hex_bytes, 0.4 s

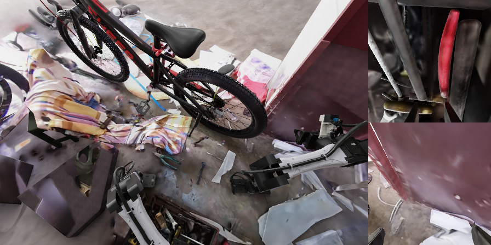R 535 607 312, 8 56 83, 100 -1 -9, 92. L -15 803 -126, 12 99 1, -36 5 -93, 26. Camera 916, 0 86 51, 100 0 0

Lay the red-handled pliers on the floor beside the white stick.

8008008008008008000007C97F789A80B7E8804B31
